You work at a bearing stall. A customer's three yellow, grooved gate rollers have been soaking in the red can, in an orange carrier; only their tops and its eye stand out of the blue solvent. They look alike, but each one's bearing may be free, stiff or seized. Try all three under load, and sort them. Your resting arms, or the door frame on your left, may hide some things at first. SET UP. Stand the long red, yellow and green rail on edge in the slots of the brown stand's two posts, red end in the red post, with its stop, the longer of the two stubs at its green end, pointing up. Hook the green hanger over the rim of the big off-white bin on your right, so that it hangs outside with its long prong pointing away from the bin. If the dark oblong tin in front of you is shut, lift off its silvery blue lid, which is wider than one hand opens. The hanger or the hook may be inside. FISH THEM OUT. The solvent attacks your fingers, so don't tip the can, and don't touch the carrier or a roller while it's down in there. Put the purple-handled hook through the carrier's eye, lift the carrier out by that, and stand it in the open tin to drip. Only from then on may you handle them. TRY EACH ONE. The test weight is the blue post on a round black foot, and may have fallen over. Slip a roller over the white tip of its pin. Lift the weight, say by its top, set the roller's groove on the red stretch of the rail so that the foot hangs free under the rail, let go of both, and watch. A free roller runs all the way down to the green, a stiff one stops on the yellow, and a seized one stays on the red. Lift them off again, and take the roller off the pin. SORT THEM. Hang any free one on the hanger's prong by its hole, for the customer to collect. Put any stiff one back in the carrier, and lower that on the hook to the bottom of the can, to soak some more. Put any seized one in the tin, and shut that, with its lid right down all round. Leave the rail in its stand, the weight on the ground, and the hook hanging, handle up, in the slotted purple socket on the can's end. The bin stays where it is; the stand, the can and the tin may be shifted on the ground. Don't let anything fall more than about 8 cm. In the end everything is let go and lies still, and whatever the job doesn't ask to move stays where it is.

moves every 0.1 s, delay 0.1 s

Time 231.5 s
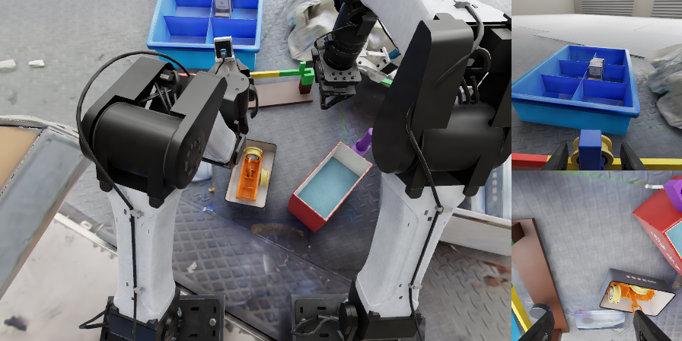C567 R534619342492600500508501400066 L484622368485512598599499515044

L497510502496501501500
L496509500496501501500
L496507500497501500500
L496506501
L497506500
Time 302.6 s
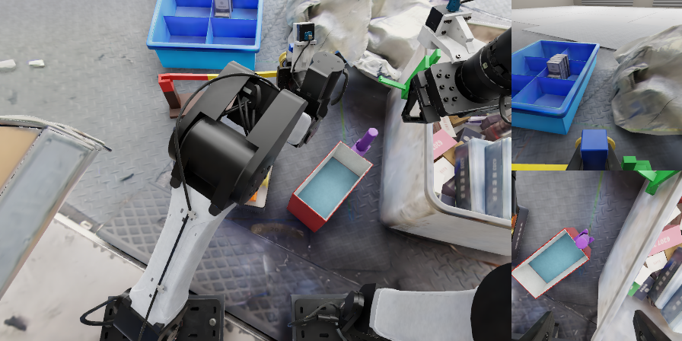C567 R567591312495598520598501519066 L521622375483517597599501517016

L501497501
L501498501
L501498501
L501498501
hold
L501499501
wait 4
L505496486501500498490
L508492472502500497490
L507493472502500497490
L507493467502504500490
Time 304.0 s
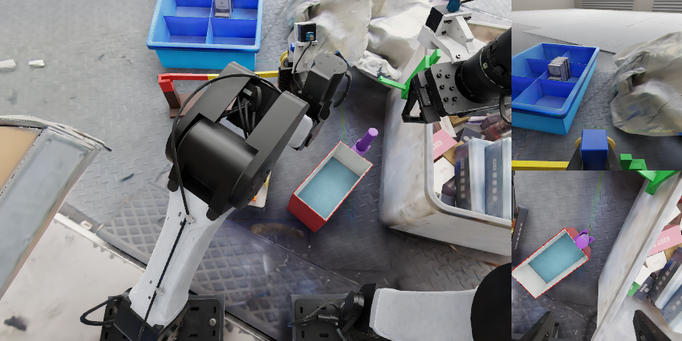C567 R567591312495598520598501519066 L523618370484515598599499516016

L505494466502508503490
L495493469503513506490
L490488478505517508490
L489488485507521509490
L487492488508523510490
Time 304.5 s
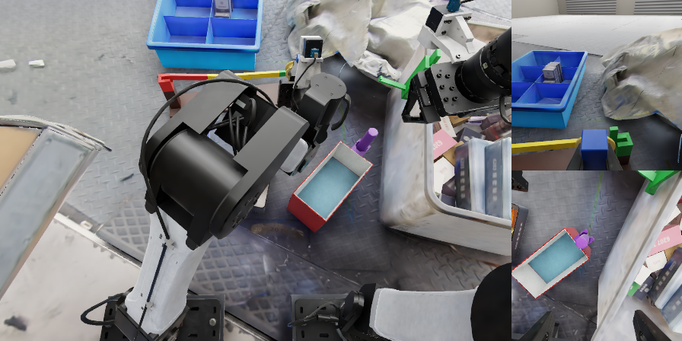C567 R567591312495598520598501519066 L523614360496512599600503504016

R489508507499505503500 L489497488507523510490
R479516515498510507500 L494500487507523509490
R473521520497513509500 L499499486506522508490
R467523522496517512500 L499497484507523508490
R465520524497521513500 L497497483507524508490
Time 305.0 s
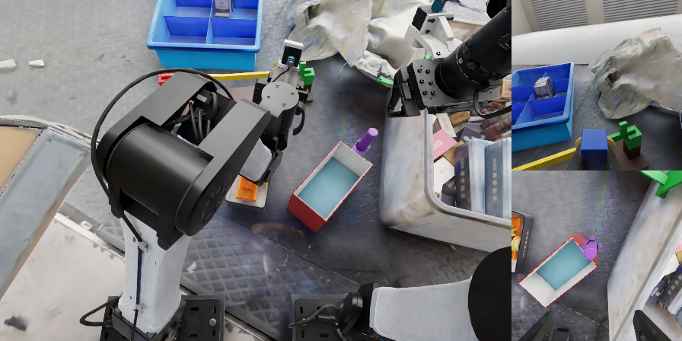C567 R560596317492598518599506511066 L515613356519506598597515480016

R470513520498519511500 L497497485507521507490
R469512520499521512500 L495498484507522508490
R467511522499522512500 L496499482507524508490
R472508519500519510500 L498500482506521507490
R469511521499520511500 L497502481506522508490
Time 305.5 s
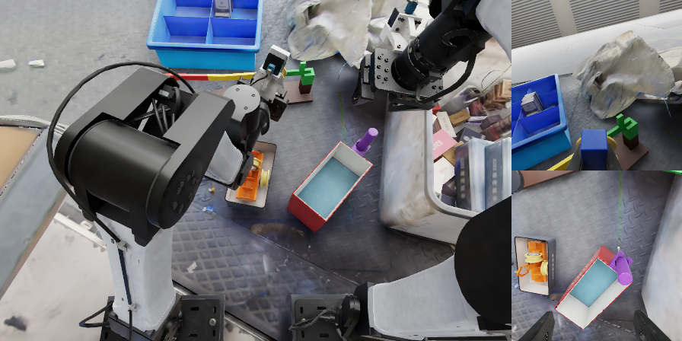C567 R548602324485597517598517488066 L509612353539503592589523462016

R468511523500522512500 L496504479506524509490
R473509520500518511500 L498505480505521507490
R470510522500519512500 L495505480505521508490
R468511523499521512500 L495504478505524508490
R473509519499517510500 L498504478504522507490
